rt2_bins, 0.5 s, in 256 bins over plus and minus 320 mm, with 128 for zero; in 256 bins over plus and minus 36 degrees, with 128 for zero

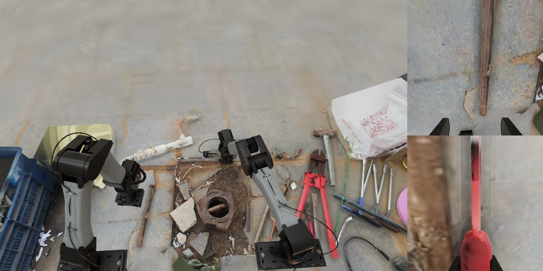R 525 -162 25, 33 11 -94, 94 -3 33, 25. L 252 245 158, -1 0 -100, -14 -99 0, 49. Camera -112 -46 1201, 55 -2 -83, -5 -100 -1

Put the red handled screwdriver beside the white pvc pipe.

0 128 128 128 128 128 128 255 128 128 128 128 128 128 116
